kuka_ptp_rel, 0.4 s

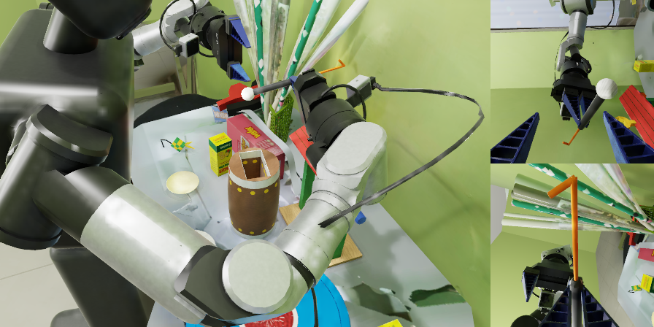R joints -63 -49 40 -86 32 -54 88, 400 66 442, -3 100 -3, 29 -2 -96, 13. L joints -2 55 19 -123 -41 -61 61, 312 126 462, 18 -98 0, 0 0 -100, 75. Camera 169 -611 851, 14 73 -67, 98 -19 0

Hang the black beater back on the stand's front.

R: PTP_REL {A1 5.80, A2 -4.34, A3 -3.48, A4 -11.97, A5 5.52, A6 10.59, A7 -7.56}
R: GRIP(0.0)
L: GRIP(75.1)
